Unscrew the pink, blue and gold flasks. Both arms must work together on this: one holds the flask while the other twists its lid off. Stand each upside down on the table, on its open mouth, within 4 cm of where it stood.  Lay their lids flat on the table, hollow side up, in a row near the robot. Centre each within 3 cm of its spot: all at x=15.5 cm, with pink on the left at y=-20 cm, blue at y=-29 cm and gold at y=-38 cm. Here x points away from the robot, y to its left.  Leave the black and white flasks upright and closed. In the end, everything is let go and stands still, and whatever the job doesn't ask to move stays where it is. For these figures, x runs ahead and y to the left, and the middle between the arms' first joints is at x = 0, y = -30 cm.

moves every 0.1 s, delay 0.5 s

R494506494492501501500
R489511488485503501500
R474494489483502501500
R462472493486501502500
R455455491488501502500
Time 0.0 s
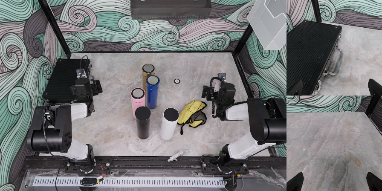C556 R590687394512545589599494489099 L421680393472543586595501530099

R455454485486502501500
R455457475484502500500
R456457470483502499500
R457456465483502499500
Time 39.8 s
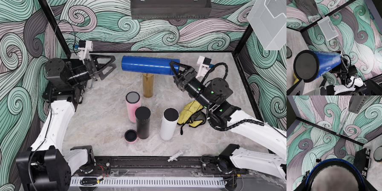C556 R524618368436482574514593535064 L470611366592492539512411455094

R507475492508501510490 L499491500505498499500
R507476492508501509490 L499492500505498499500
R506479493507500507490 L499494500504498500500
R506483495505500505490 L500497500
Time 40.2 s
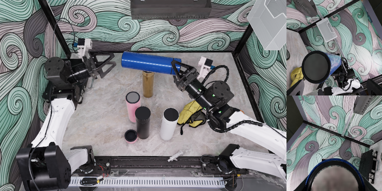C556 R524616367437478574510593537064 L469610366591491540510411456094

R504488496504500503490
R503493497
R501497499
hold
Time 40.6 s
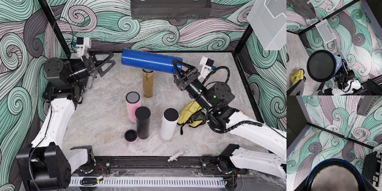C556 R525613367439472574506592540064 L469608366591489541511413453094

R500502501
R499503501
R499503500
R499503500
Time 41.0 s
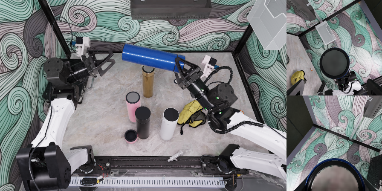C556 R526609365440466572502590544064 L469608367590489541511413452094

R499503501
R499503501
R499503500
R499503500
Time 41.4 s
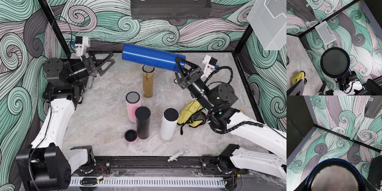C556 R526609365440466572502590544064 L469608366590489541512414451094

R499502500
hold
hold
hold
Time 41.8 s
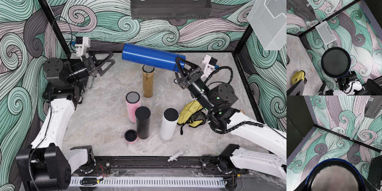C556 R526609365440466572502590543064 L469608367590489542511413452094

hold
hold
L508500502499504500500
L517499505499507500500
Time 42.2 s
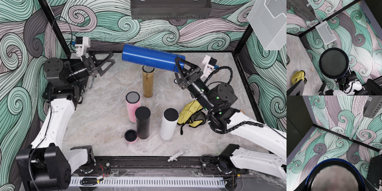C556 R526610365440468573503590543064 L469608367590489542511413452094

L528499509499511499500
L534501512498513499500
L535499512498513499500
L534495511500512499500
L527493508501509499492
L520495506501507499492
L511498504500504499460
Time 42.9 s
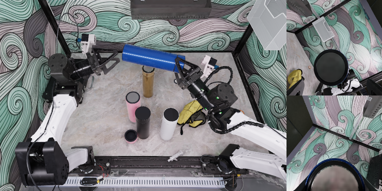C556 R526610365440468573503590543064 L476608368594489532506412452094

L505500503500502499460
L503500502500501500478
R499503501 L502500501500501500483
R499503501499500500525 L501503501499501500483
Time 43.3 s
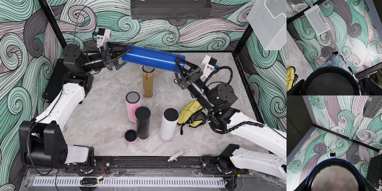C556 R526610365440468573503590543064 L486606371597489520500412452087

R499503501499500500525 L500506500498500500483
R501504501500495496519 L500506500
R501509501500489490500 L500505500
R502513500501482485500 L500504500
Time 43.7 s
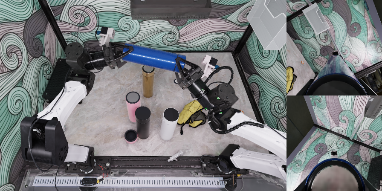C556 R526609365440466572502590544064 L487606372597489520500412453065

R499515496502475481500 L500504500
R495516492502468478500 L500504500
R493516488502464476500 L500504500
R492519486501464476500 L500503499
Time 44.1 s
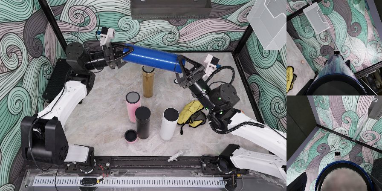C556 R528607365439463570501588547088 L487607372598490519500411454065

R492522485500465477500
R493522486499471480500
R494520488498477484500 L499498499
R495518491496484489500 L500497499
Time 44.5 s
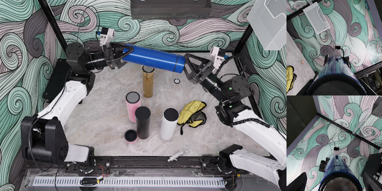C556 R533605366422469555506583555088 L487607372598490520500411454065

R495516495495490493500 L499497500
R496514499494493496500 L499497501
R496513501494495497500 L499497501
R497512502494496497500 L499497501
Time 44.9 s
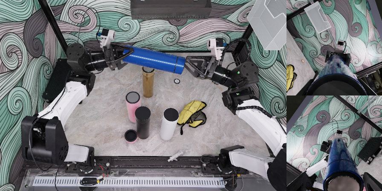C556 R532607363406483531505579561088 L487608372598490519500410456065

R497512503493497497500 L499498501
R498511503493498498500 L499497501
R498509504494499498500 L499498501
R499503503
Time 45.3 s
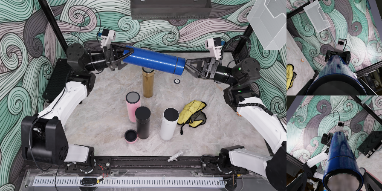C556 R532608362404486525504578563088 L487608371598490518500411455065

hold
R500497501
R501497501
R501497501
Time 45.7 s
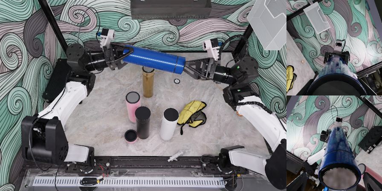C556 R531611362403489522504581558088 L487608372597489520500411454065

R500497501
R500498501
R500498501
R501499501
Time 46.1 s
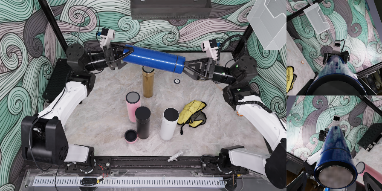C556 R531612362403490522504582557088 L487608372597489520500411454065

hold
R495499503
R490499505501502499500
R486499506
R486501508
R491504508498502498492
R495506507498502498492
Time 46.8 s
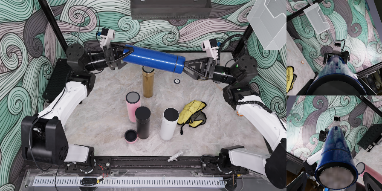C556 R531611362403490522505582557088 L487608372597489520500411454065

R498505504498502498462
R499504502498501499466
R499503501498500499482
R499503501498500500485
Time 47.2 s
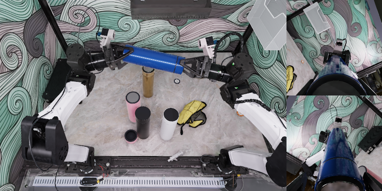C556 R526610364403490522505580559085 L487608372597489520500411454065

R500503499507500498485
R501504496516500496485
R501504496539503492490
R501503497560505487490
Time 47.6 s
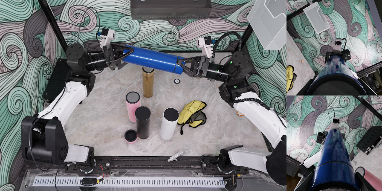C556 R526610364403491524507581559063 L487608372598490520500411454065

R502504497576507484490
R502504498583508483490
R503504498584508482490
R503504498584508482490
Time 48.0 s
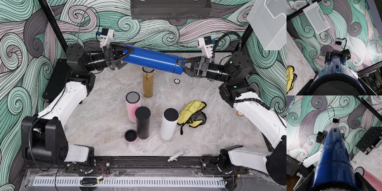C556 R526610364403491523509575565063 L487608371598489519500412452065

R504505497575507484490 L500498499
R504506497566506486490 L501498498
R511506496549504489490 L501498498
R518507495535503492490 L501498498503501501490
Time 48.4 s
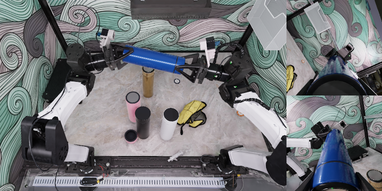C556 R526610363403490522522509597063 L487608372597490520500410455065

R525507494521502495490 L501499497503502501490
R527508491511501498490 L501499497502502501490
R524507492505500499490 L501499497
R519506492 L501499498
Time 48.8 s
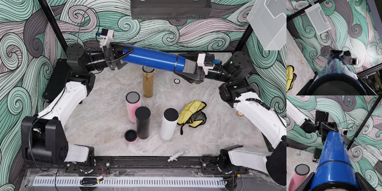C556 R526610361403490521523443579063 L487608372597490521500410456065

R510504490500497500490 L497509509501495505490
R505504490499496500490 L494520520500490509490
R502504491498496500490 L492527526498487514490
R502504493497497500490 L492530528497485517490
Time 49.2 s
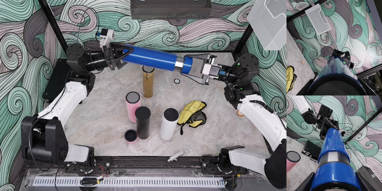C556 R534611361403490524524429566063 L487608371598490519500410456065

R502505494496498500490 L495533526497485521490
R502505495496498500490 L498539522496486525490
R502504495497498500490 L505546516494489530490
R501502497 L510553510492491535490
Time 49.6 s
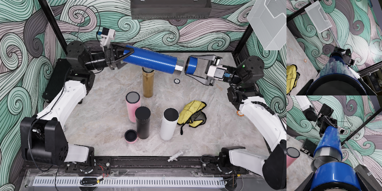C556 R536611360403489522523427564063 L487609373598495521506413452065

R501501498 L513556502492494540490
L512555497493496543490
L510553493494498545490
L508552491495499546490
